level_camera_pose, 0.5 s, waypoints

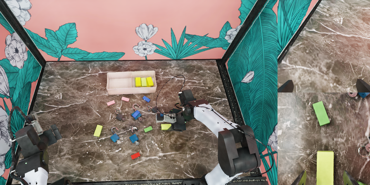R 156 880 310, -47 88 -2, -3 1 100, 54. L -416 782 244, -33 67 67, 90 0 44, 91. Camera 920, 0 87 49, 100 0 0
R539720327453588498497501600054 L396695311467567567590500544091

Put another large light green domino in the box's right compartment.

R539725327453588499497500600055 L396696311467567567590500543091
